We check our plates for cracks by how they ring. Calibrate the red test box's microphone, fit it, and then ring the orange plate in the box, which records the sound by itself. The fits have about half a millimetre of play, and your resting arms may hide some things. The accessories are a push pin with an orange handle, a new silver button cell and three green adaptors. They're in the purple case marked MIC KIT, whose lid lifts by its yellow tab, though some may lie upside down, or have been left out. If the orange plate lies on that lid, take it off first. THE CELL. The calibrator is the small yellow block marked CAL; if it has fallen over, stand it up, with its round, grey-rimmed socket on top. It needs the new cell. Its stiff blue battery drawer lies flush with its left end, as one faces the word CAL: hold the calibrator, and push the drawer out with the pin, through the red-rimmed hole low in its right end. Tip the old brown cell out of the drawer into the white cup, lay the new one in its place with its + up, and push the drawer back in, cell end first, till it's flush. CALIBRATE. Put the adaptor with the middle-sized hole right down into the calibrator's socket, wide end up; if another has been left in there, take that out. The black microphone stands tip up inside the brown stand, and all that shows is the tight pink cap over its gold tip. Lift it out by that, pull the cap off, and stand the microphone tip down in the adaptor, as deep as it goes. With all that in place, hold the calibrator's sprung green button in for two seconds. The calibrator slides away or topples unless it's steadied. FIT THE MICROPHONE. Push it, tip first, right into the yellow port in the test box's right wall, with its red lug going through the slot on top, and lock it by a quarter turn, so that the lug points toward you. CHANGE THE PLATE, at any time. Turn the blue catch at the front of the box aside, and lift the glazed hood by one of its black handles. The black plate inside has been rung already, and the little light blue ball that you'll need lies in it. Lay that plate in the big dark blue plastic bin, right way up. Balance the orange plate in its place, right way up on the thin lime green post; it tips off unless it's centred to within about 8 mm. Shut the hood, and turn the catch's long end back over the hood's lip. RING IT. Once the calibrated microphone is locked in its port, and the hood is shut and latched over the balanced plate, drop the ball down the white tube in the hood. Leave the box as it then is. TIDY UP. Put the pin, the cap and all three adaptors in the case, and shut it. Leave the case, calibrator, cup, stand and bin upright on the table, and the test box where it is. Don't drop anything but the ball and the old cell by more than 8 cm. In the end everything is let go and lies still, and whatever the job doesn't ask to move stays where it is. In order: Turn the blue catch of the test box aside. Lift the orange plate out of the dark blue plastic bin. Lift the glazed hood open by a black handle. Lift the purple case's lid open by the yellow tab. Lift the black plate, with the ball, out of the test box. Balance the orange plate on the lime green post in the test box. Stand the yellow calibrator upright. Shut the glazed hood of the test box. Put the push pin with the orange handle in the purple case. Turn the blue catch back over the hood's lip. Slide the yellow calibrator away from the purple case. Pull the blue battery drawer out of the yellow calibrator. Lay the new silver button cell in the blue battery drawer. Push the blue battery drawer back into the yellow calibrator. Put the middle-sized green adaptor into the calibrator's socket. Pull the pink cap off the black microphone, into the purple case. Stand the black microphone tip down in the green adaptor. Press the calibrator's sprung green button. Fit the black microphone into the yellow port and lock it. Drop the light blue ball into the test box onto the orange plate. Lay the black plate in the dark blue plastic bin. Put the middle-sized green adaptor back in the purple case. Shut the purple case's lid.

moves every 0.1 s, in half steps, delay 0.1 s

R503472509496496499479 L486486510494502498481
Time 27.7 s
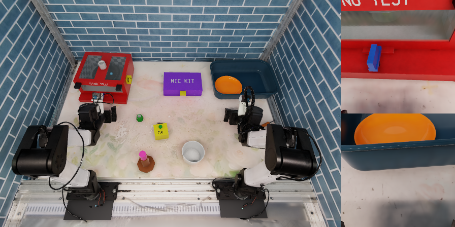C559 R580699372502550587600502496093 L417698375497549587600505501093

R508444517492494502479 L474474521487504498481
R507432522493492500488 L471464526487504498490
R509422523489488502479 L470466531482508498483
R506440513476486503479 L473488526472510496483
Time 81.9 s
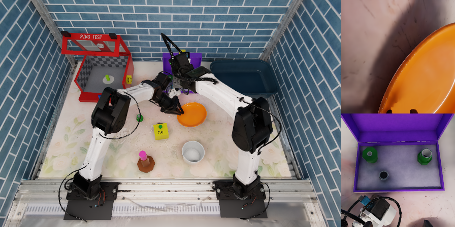C559 R514669394501574567600500498043 L513708371572566481564425483016

L497504498
L497504498
L497504498
L497502498
L497502498
L497502498
L497502498
L497502498
L491494499
L483486501
L476478503
L472468506501500498500
L464456515
L461444520507500497500
L463446519508500498505
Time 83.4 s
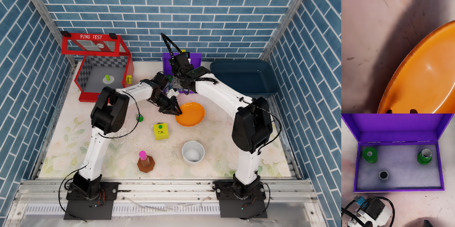C559 R514669394501574567600500498043 L509707371572566478565425486016

L471448519509502497505
L477450516511502498500
L486452517512502496500
L492454516512502496500
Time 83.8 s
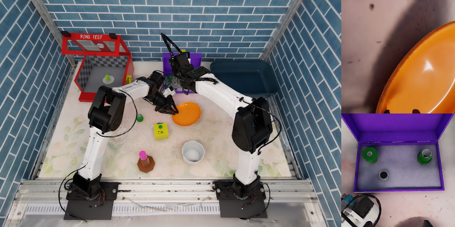C559 R514669394501574567600500498043 L505707371571567478566426487020

L495454518513502494500
L497454519513502494500
L497454519513500494500
L497454519513500494500
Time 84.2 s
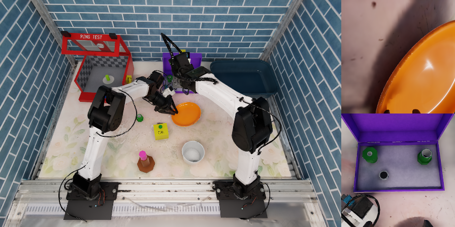C559 R514669394501574567600500498043 L505707371571567477566426487020

L500456519512500493500
L503458517512502493500
L507468512509502494500
L508480506504502493500
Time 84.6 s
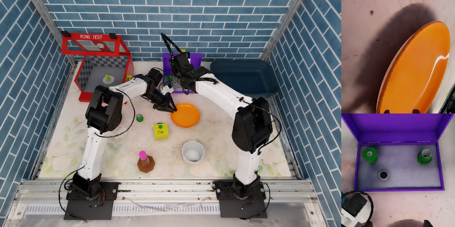C559 R514669394501574567600500498043 L504703373571568481566427484020

L507488500
L508492498
L508492498
L507492500
L507494500
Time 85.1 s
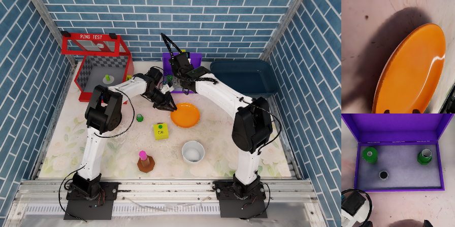C559 R514669394501574567600500498043 L504702373571568481566426483020

L506494499
L504496501
L504498501
hold
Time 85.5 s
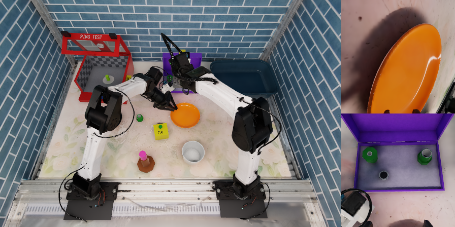C559 R514669394501574567600500498043 L504701373572566481564425483020

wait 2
L486504500
L474506500
L468508498
L463510497
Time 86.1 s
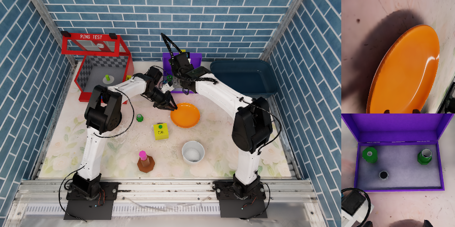C559 R514669394501574567600500498043 L503701374573566481563425482020

L464512496
L469514492
L470514487495502504500
L471514486492502504500
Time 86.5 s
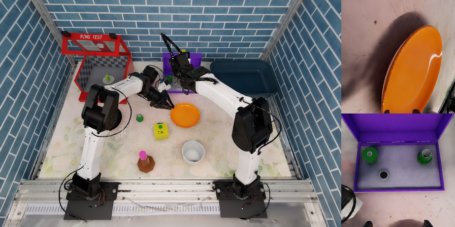C559 R514669394501574567600500498043 L500701375573566483563425481020

L471514486492500504500
L478514486492500504500
L483512486493500503500
L487512487493500503500
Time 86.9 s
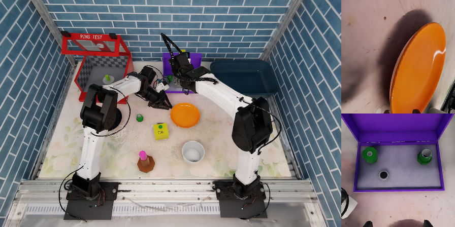C559 R514669394501574567600500498043 L497701375573566482563425481020

L487512487493500503500
L487512487493500503500
L487510487493500503500
L491508489493500503500
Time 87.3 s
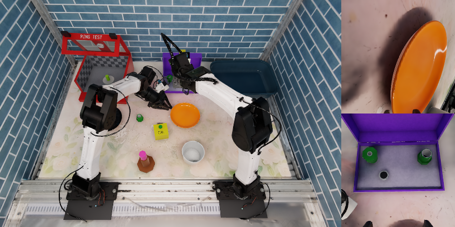C559 R514669394501574567600500498043 L497702374573566482564425482020

L493506493
L498502496
hold
hold
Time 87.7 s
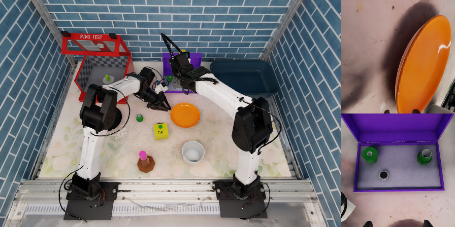C559 R514669394501574567600500498043 L496702374572566480564425483020

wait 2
L511510498
L519518496
L522522495
L525524495
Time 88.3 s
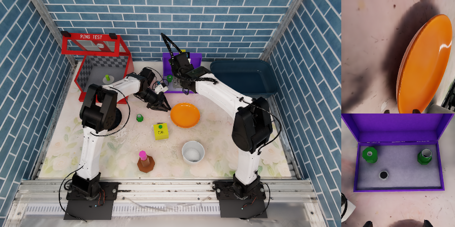C559 R514669394501574567600500498043 L496703374572566481564425483020

L528526494
L528528494
L525530495
L519530496
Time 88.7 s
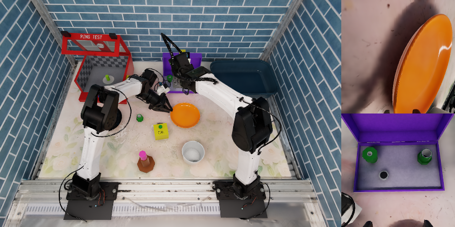C559 R514669394501574567600500498043 L499704373573566481563425482020

L519532496
L524532497
L523530498
L518532498
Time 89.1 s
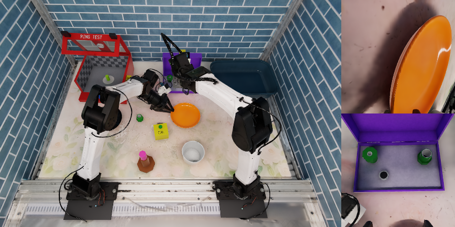C559 R514669394501574567600500498043 L501704372573566481563424482020

L513532499
L510532499
L510532499
L510532499
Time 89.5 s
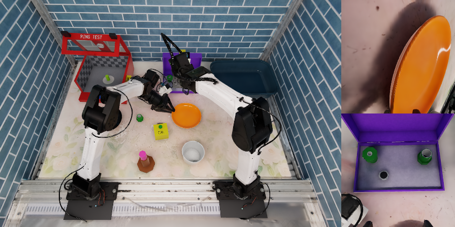C559 R514669394501574567600500498043 L501704372573565481563424482020

L508530498
L506524499
L501510503
L497502505
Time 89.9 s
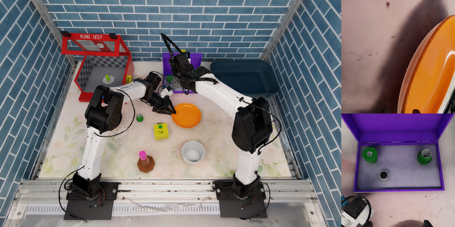C559 R514669394501574567600500498043 L503708372572566480564425484020

L498500503
hold
hold
L499498502502500501480
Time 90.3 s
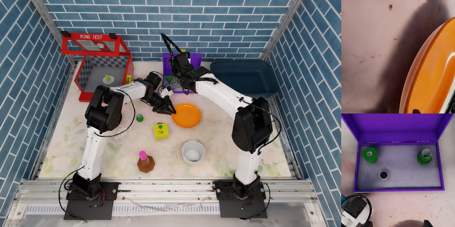C559 R514669394501574567600500498043 L503708372572566480564425484020

L499498502502500501480
L499498502502500501493
hold
hold
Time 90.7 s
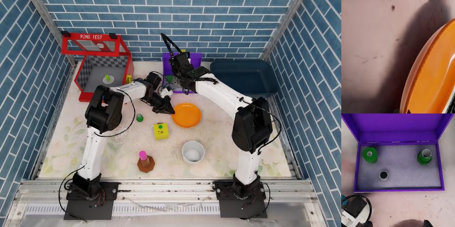C559 R514669394501574567600500498043 L502708372572567481565426484004

hold
L501468503
L501438506504500498497
L502410508
L494418534504494498497
L486430561501488498497
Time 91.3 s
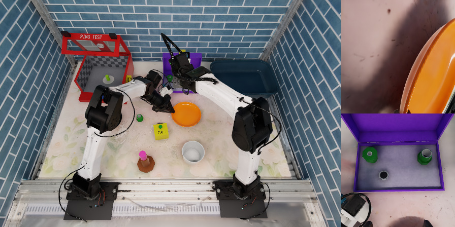C559 R514669394501574567600500498043 L502706373571568481566427484004

L483450570501484498497
R493512471490496501512 L469466561497474501497
R487522443481494500512 L458484542492468504497
R483532424472492498507 L461482530492468504497
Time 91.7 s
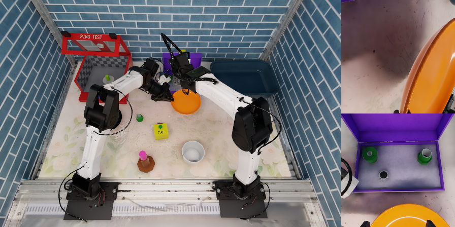C559 R513671393502575566600499499054 L499697384572569491568428489004

R481530409467490500516 L465464535498464503497
R484524401466492501516 L466440545504462501497
R491520405468494501508 L468426548508464498497
R488520401466494501509 L464422555511462498497
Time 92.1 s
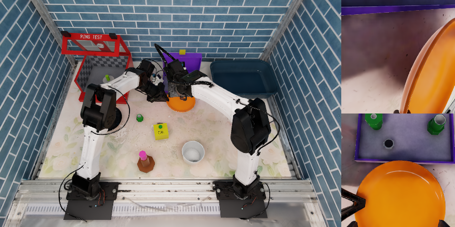C559 R510678381501585553600497504070 L494698388568573499573432504004

R486520402464494500509 L461430556510460499497
R487518410467494500505 L465440546507462500497
R478524414464494500507 L459438547507460500497
R470530415461494498507 L455434550507456500497
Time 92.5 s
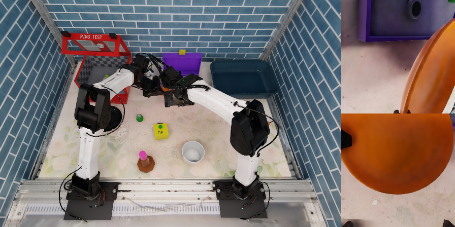C559 R507682371500591541600497508079 L489694394565575510574434515004

R471526431465494499500 L461436544510462499497
R461534436462494496507 L453432546510460499497
R456540433457494496507 L449430545512456500497
R465532444464496496500 L457438536511464498497
